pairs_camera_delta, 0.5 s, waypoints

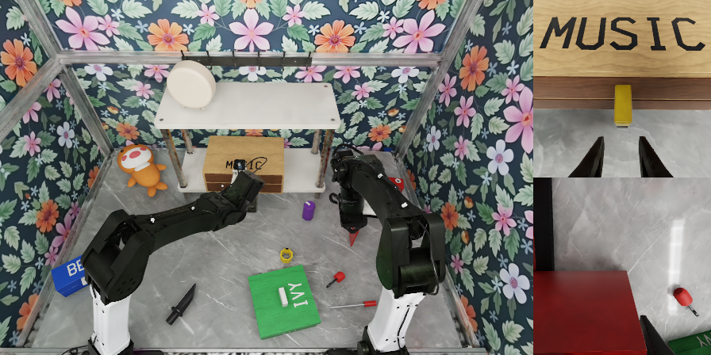R 247 136 888, 20 64 74, -6 76 -64, 37. L -75 51 946, 2 -17 99, 100 2 -2, 33. Camera 883, 1 -64 -76

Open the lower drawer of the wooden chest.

R: position x=-22 y=-10 z=-44 rotation rx=+0.6 ry=-15.5 rz=-10.9 grip=+10 | L: position x=+0 y=+0 z=+0 grip=+1
